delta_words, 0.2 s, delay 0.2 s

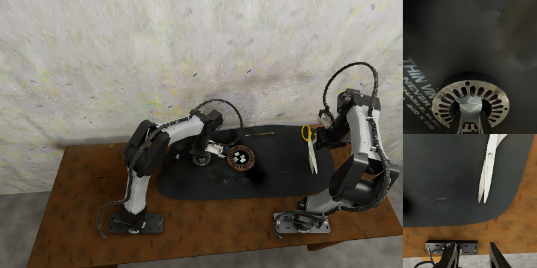R 438 752 430, -1 100 0, 100 1 0, 37. L -14 892 477, -1 100 -1, -23 -1 -97, 20. Camera 929, -1 84 55, 100 2 0

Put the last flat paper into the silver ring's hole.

R right 0 open 1 L right 1 up 4 near 1 tipaway 1 cw 1 close 1
